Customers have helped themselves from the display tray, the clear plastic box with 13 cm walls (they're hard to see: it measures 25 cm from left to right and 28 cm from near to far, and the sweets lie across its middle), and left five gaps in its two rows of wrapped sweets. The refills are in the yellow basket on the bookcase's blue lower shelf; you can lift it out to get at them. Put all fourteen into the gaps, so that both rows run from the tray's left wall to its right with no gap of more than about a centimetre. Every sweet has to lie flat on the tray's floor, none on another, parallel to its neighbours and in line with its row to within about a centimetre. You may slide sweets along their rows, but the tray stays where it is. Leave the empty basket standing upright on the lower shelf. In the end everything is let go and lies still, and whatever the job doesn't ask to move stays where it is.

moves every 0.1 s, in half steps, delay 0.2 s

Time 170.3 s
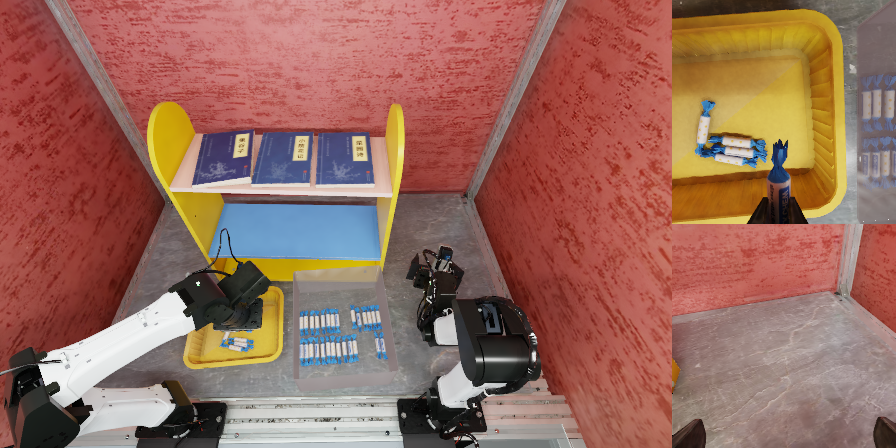C551 R568694376520523595598504479093 L444686328500596530600499504011

L491488503503496505500
L494490505
L494494505
L497496501
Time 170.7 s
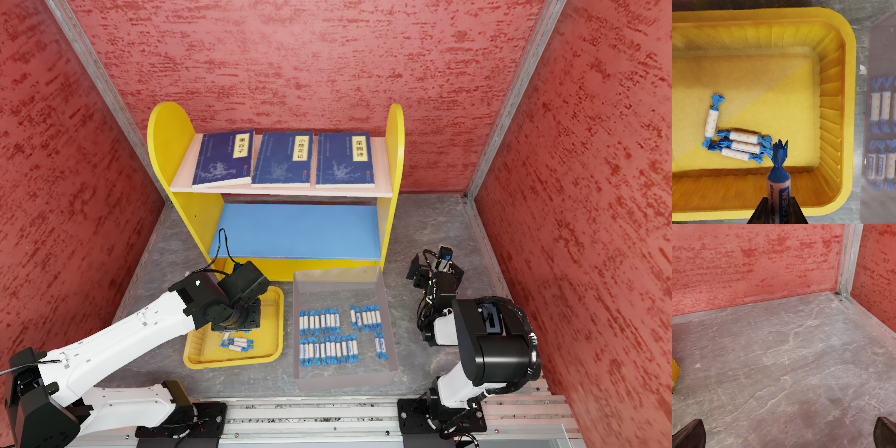C551 R568694376520523595598504479093 L443685328498596530600500507011

hold
hold
hold
hold
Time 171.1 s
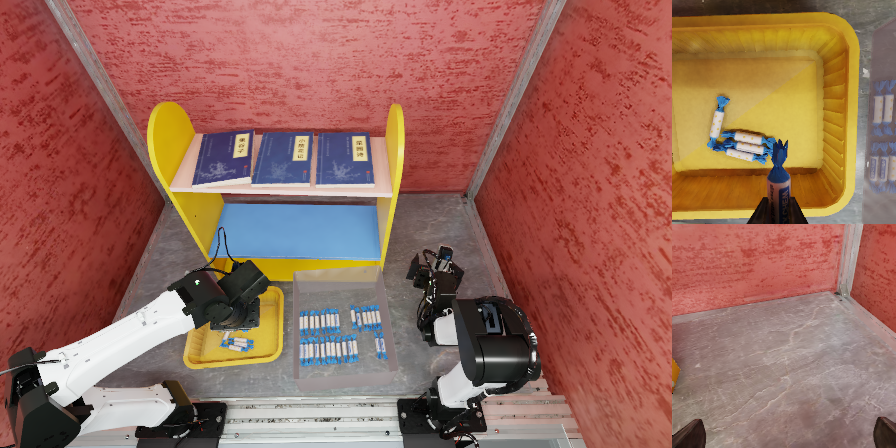C551 R568694376520523595598504479093 L442684328497595530600501508011

hold
L529490507
L555478511
L574470517
L581476515
L577484514
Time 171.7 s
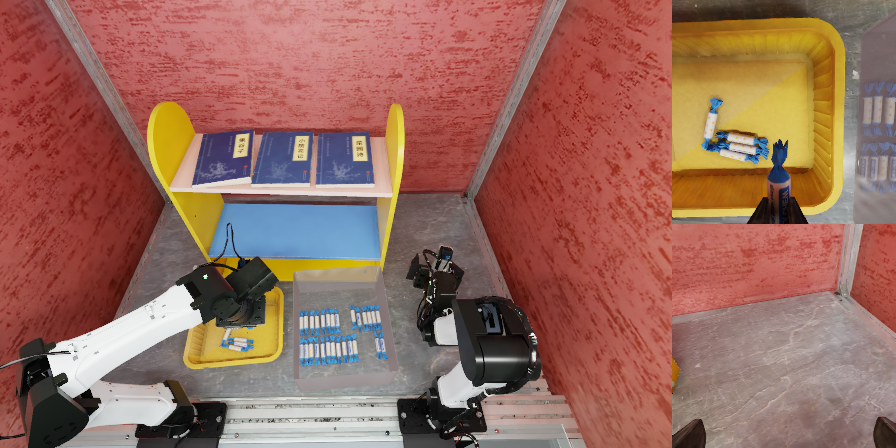C551 R568694376520523595598504479093 L447682330496595530600502507011

L574492511
L576498511
L576502511500494500500
L576504511
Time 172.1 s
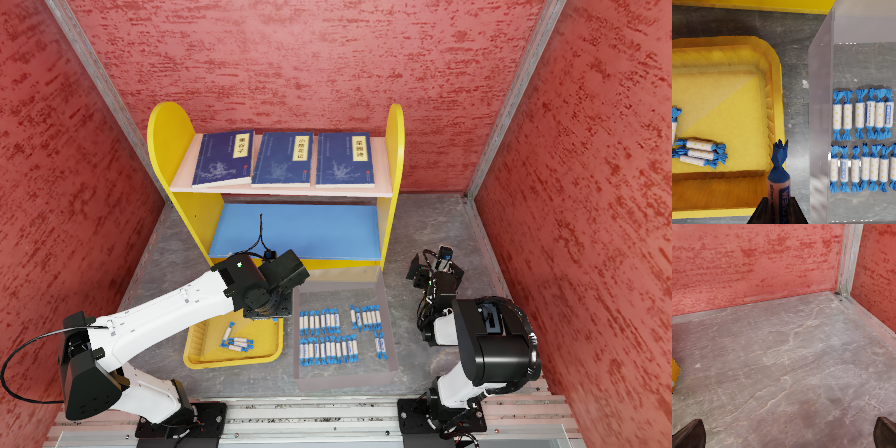C551 R568694376520523595598504479093 L462679333498595530600501506011

L576512511
L576522513
L572528512
L568540511
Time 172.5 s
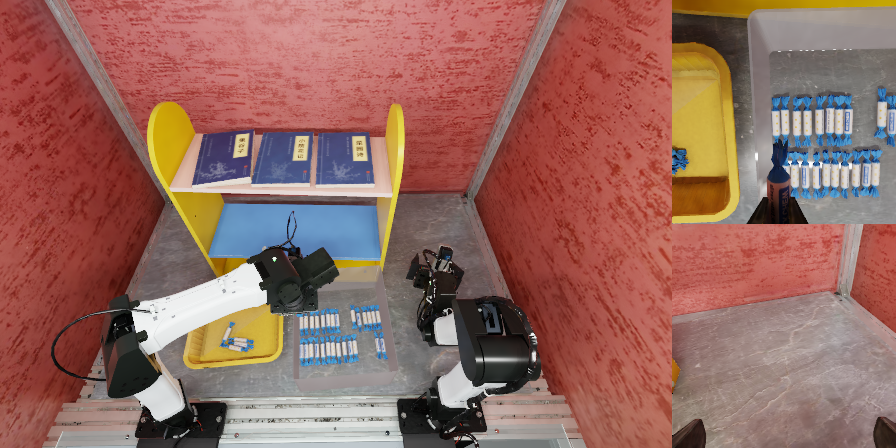C551 R568694376520523595598504479093 L476680336498595531600500507011

L566548510502496501500
L566552510
L565558512
L565564514504498495500
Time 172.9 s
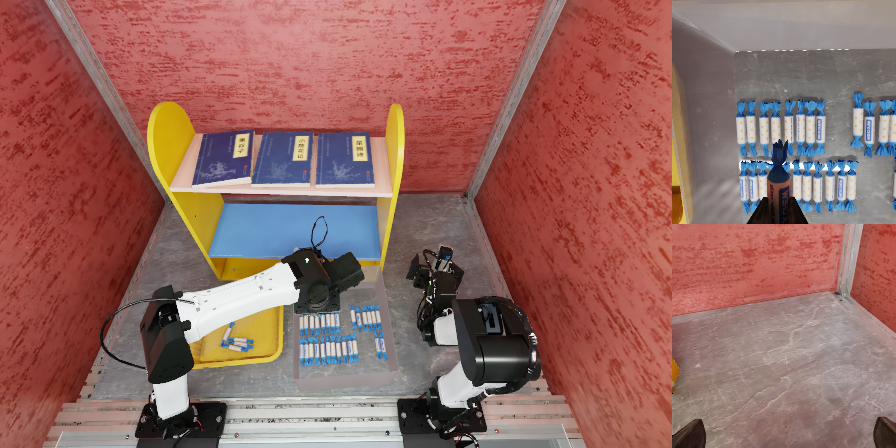C551 R568694376520523595598504479093 L487687338496595530600502508011

L562566515504498495500
L561568513504498495500
L563566513504498495500
L557560512504500495500
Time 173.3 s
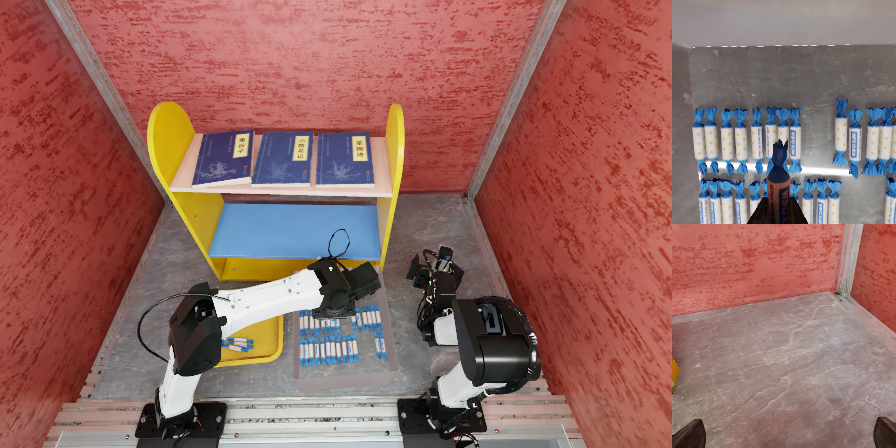C551 R568694376520523595598504479093 L496697340495595530600503508011

L546546508
L532540506
L522536505
L516536503
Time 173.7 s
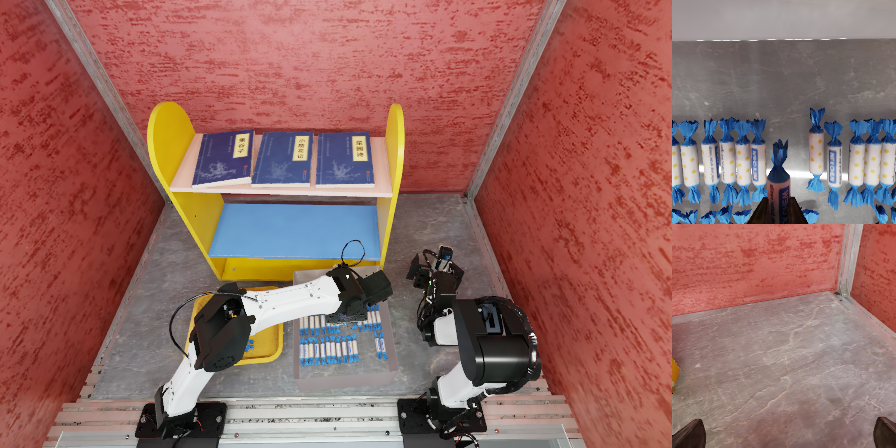C551 R568694376520523595598504479093 L503707341496595530600502508011

L510538501
L505538497
L500538494
L498540493
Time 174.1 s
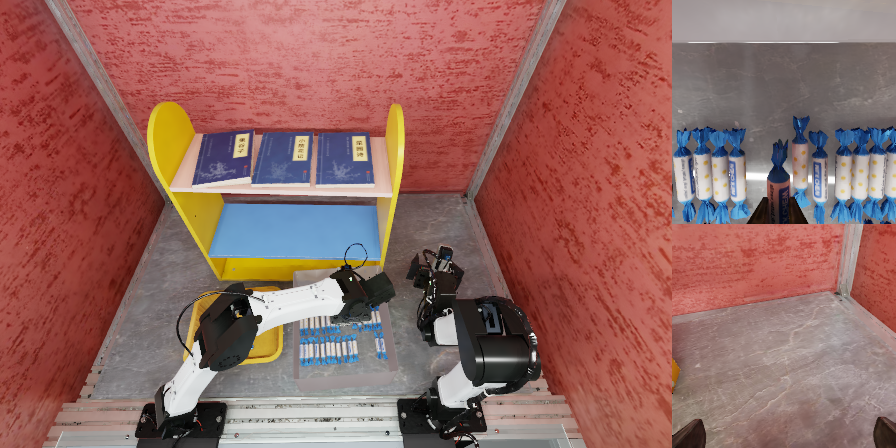C551 R568694376520523595598504479093 L506710342498595532600499508011

L498540493
L498540493
L496534492
L494528492
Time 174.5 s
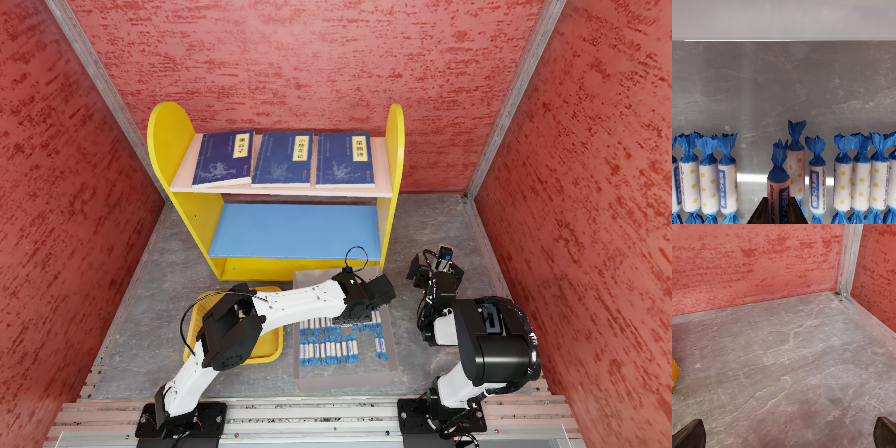C551 R568694376520523595598504479093 L506713343499595532600498509011

L492524491
L492522491
L490522491
L492522491
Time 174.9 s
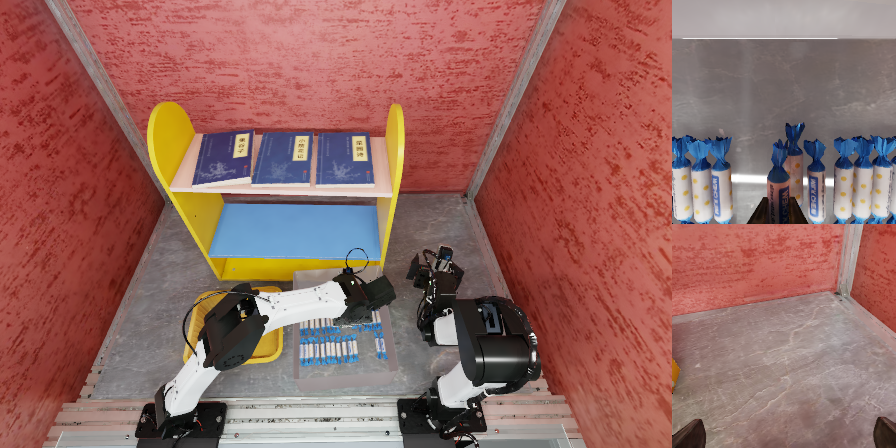C551 R568694376520523595598504479093 L507714343499595532600498509011

L492518491
L497512495
L499504497
hold
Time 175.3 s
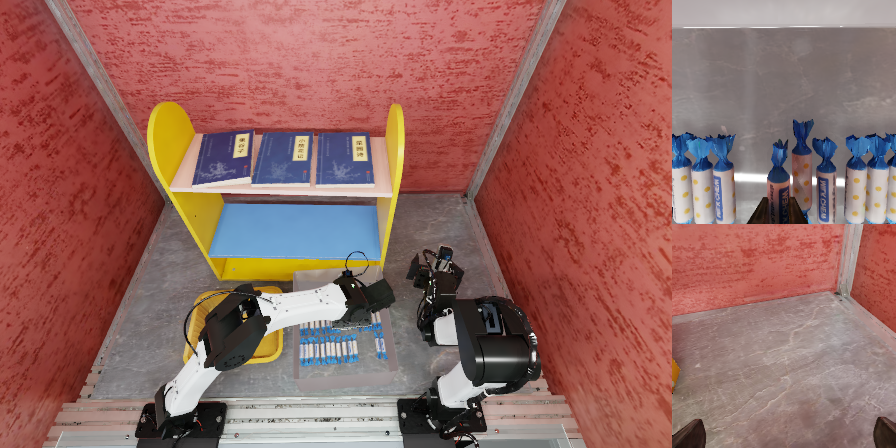C551 R568694376520523595598504479093 L506716342497595532600500508011

hold
hold
L500496500500500500510
L502492501501500498510
L502474501504500495507
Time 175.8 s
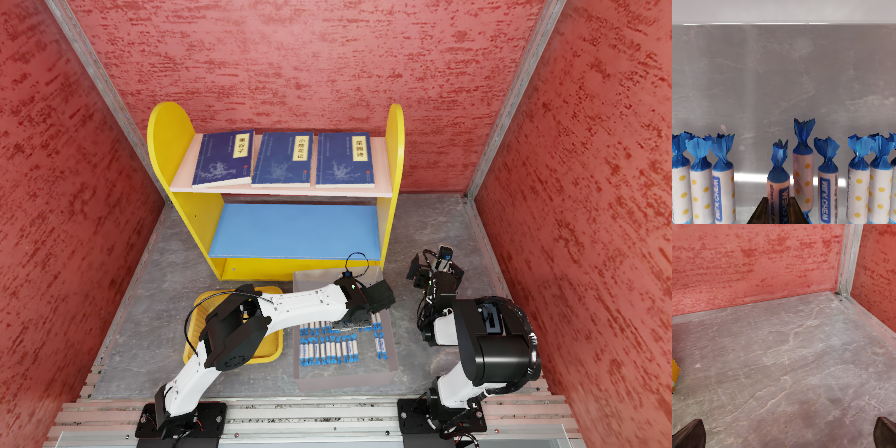C551 R568694376520523595598504479093 L506716342497595532600500509012

L502456501505500491500
L484422499504502493500
L471384499502506492500
L440356496502508492500
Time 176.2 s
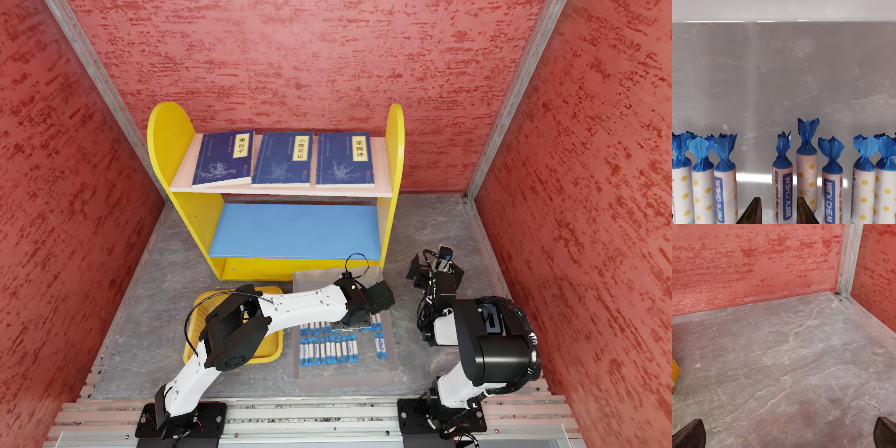C551 R568694376520523595598504479093 L505717341496595532600501509020

L414352492500512494500
L390366491499514497500
L384382489496514501500
L396406484493516502500
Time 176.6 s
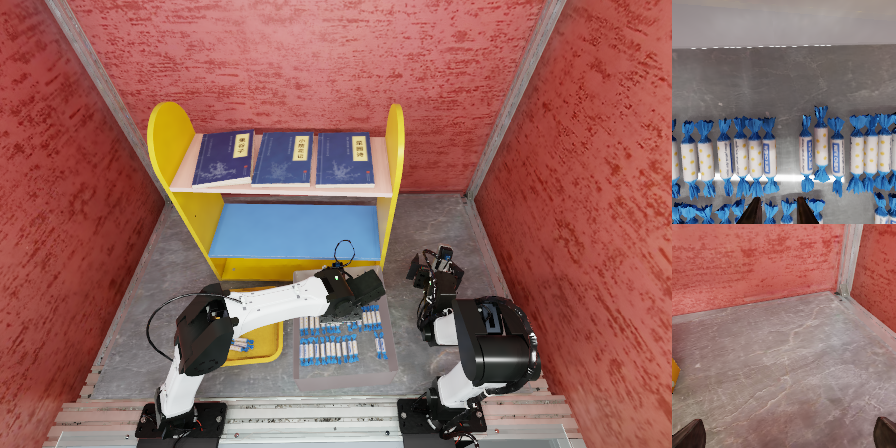C551 R568694376520523595598504479093 L497700341500594534600498506020

L407422482493516502500
L414436480492516500500
L410450478492516500500
L408456480492516498500
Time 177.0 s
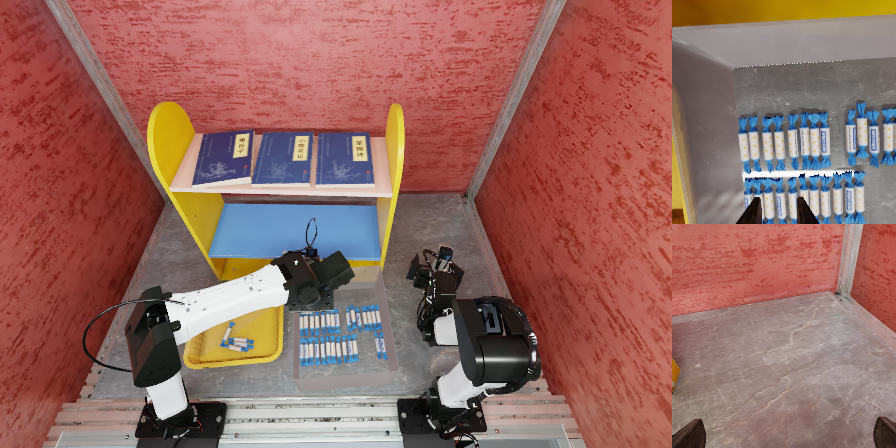C551 R568694376520523595598504479093 L482687340500594533600499502020

L408462480494516498500
L410472480495516496500
L412482481495516496500
L414492481495516496500
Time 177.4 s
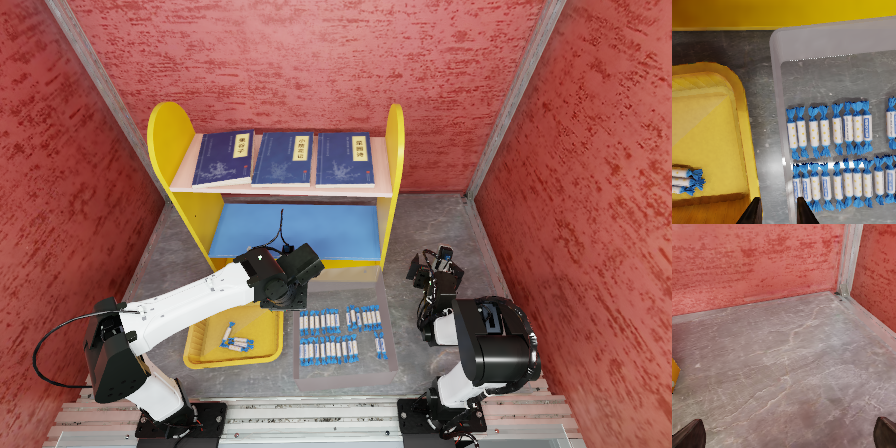C551 R568694376520523595598504479093 L467682339500595531600501499020

L419502483497518497500
L424512482497518495500
L427518486498518493500
L436524490500518492500
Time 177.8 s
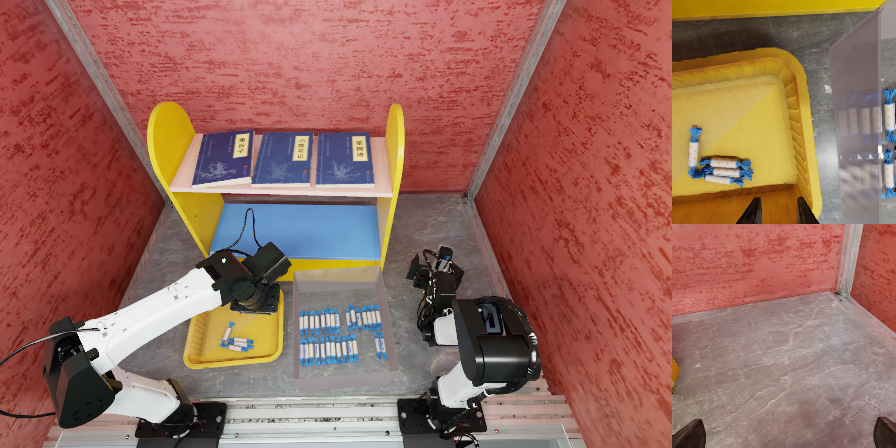C551 R568694376520523595598504479093 L450684336498596528600503495020

L443528495503520490500
L449532497503520490500
L449534501503520490500
L453532504505520489500
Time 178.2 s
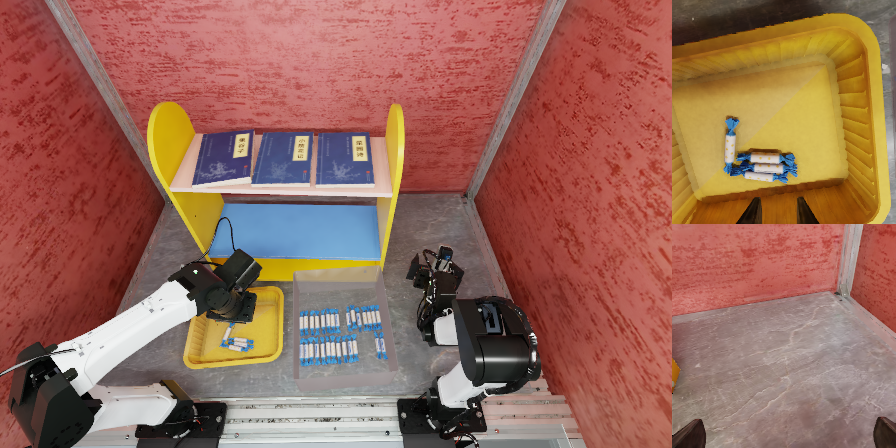C551 R568694376520523595598504479093 L436691333498597524600504492020

L459530504507520490500
L473518506507518490500
L488514511509518490500
L498514514509516490500
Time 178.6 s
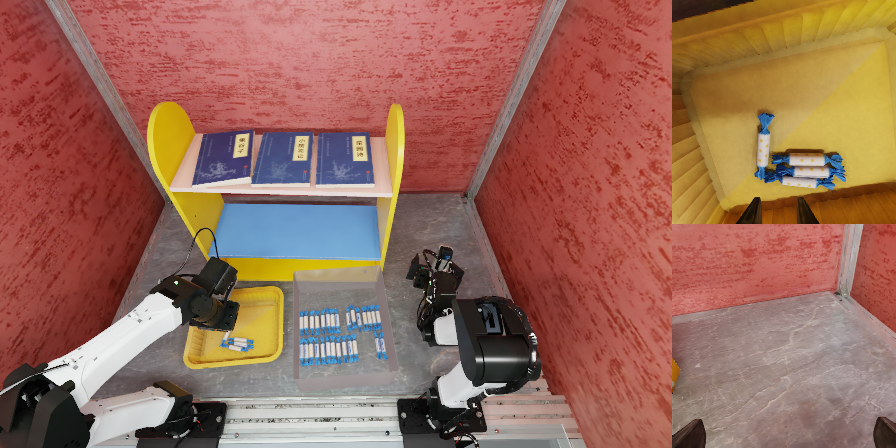C551 R568694376520523595598504479093 L425699331499598522599504489020

L499516510509514490500
L501512511509510490500
L504506514509508490500
L505502516510508488500
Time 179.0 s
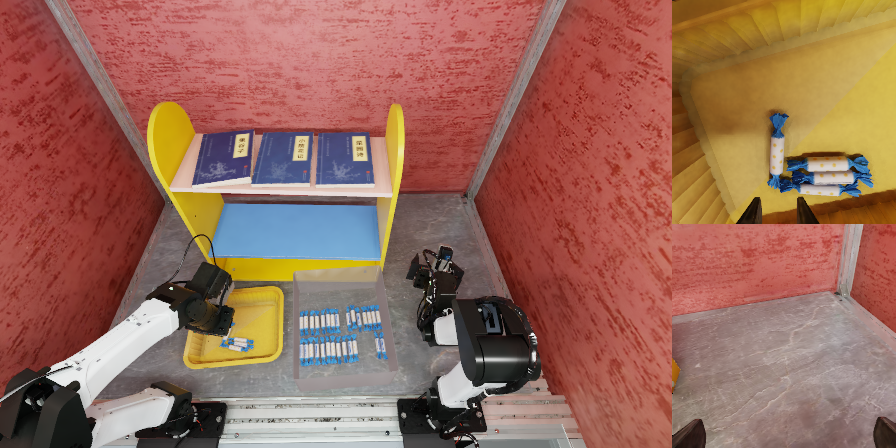C551 R568694376520523595598504479093 L422704331500598521599504484020

L504500514509508490500
L503502511509506490500
L505504510509506492500
L507500513509506492500
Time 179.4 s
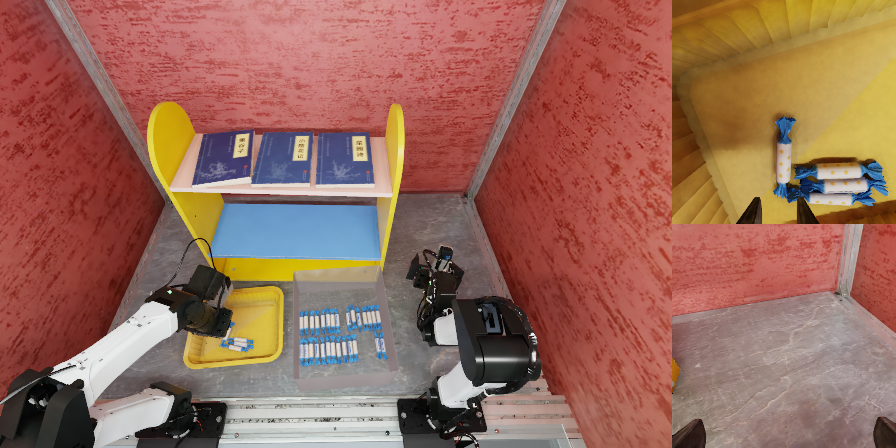C551 R568694376520523595598504479093 L420706331500598522599503483020

L508492513509506492500
L510488516509504490500
L509488511509504492500
L509488511507504492500
